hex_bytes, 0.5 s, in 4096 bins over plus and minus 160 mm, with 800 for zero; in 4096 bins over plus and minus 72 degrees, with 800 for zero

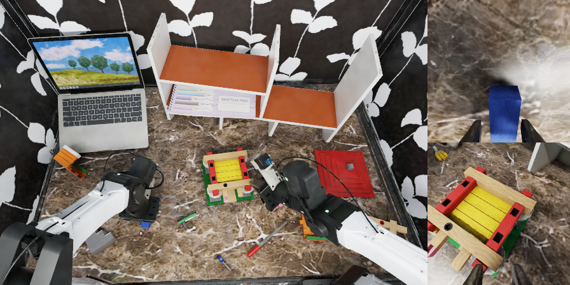R 127 695 268, -52 64 57, 74 1 67, 31. L -201 799 196, 0 100 0, 100 0 -9, 41. Camera 818, 0 87 49, 100 -1 0

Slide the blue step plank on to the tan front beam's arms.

800800800800800800AD580180580D800800800971
